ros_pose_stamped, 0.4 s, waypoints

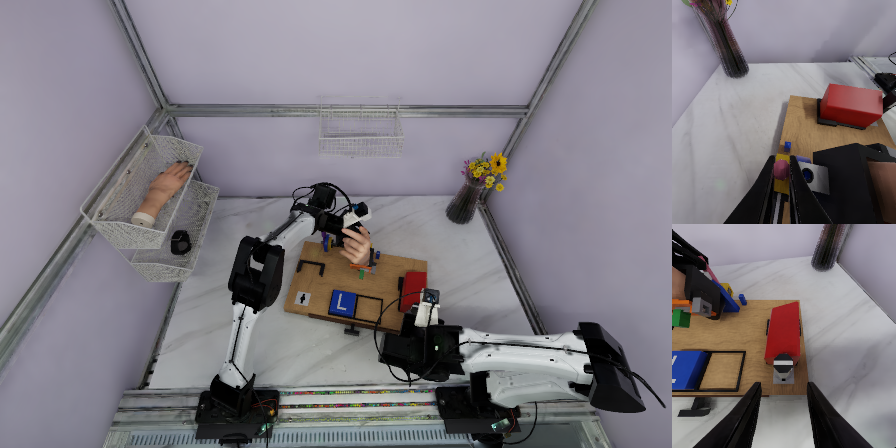R 178 -160 140, 79 -17 -59, -22 -98 0, 44. L 440 -42 144, -3 -89 -45, -100 3 1, 15. Camera -119 71 883, 63 -2 -77, -2 -100 1
right_pose: {position: {x: 0.1778, y: -0.1599, z: 0.1396}, orientation: {x: 0.887, y: -0.097, z: 0.449, w: 0.049}}
right_gripper: {position: 0.0443}
left_pose: {position: {x: 0.4401, y: -0.0417, z: 0.1441}, orientation: {x: 0.593, y: -0.610, z: 0.364, w: 0.379}}
left_gripper: {position: 0.0150}

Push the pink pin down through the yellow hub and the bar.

right_pose: {position: {x: 0.1778, y: -0.1599, z: 0.1396}, orientation: {x: 0.887, y: -0.097, z: 0.449, w: 0.050}}
right_gripper: {position: 0.0438}
left_pose: {position: {x: 0.4409, y: -0.0420, z: 0.1395}, orientation: {x: 0.592, y: -0.610, z: 0.365, w: 0.379}}
left_gripper: {position: 0.0000}
